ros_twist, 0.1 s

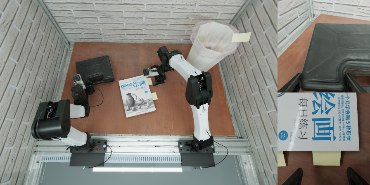R 417 -71 39, -12 41 -90, 97 23 -2, 71. L 370 379 63, 87 27 -41, 30 -95 0, 73. Camera -12 37 844, 38 -1 -92, 0 -100 2

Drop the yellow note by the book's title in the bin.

right_twist: {linear: {x: 0.001, y: 0.011, z: -0.033}, angular: {x: 0.00, y: 0.00, z: 0.00}}
right_gripper: {position: 0.070}
left_twist: {linear: {x: 0.061, y: 0.041, z: -0.051}, angular: {x: 0.02, y: 0.08, z: 0.03}}
left_gripper: {position: 0.070}
